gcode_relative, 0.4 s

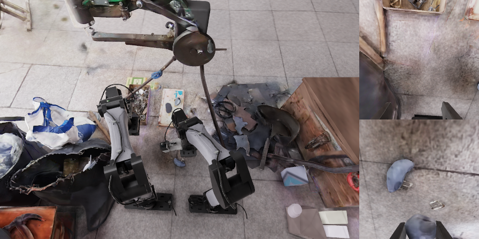R 213 -17 72, 0 -1 -100, 99 12 -1, 35. L 249 231 161, 8 0 -100, 9 -100 1, 59. Camera -96 10 965, 46 1 -89, 5 -100 1

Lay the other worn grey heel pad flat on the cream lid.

T1 G91 G1 X11.8 Y7.5 Z0.6 A0.0 B-0.8 C-2.2 S0.0
T2 G91 G1 X0.0 Y0.0 Z0.0 A0.0 B0.0 C0.0 S59.8
